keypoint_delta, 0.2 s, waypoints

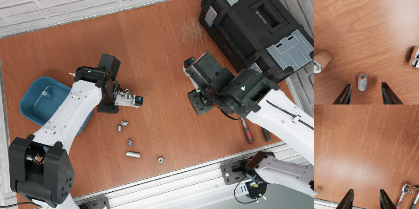R 132 603 151, -11 97 21, 87 -1 50, 40. L -159 741 161, 0 100 -3, -11 -3 -99, 40. Camera 768, 0 98 21, 100 0 0

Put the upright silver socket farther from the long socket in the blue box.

R501500499495500499503500504 L501509503497501500499499509
